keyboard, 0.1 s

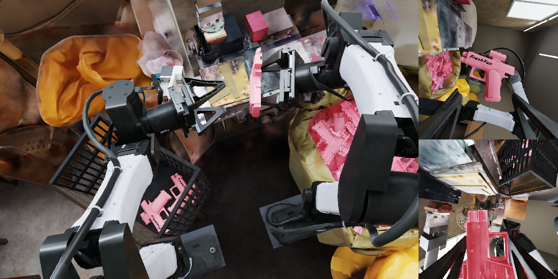R 34 580 315, -89 44 13, -7 14 -99, 64. L -47 545 270, 92 10 38, 5 -99 12, 81. Camera 694, -11 94 32, 99 12 0

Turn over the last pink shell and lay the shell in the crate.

R> x16 L> d1 r1
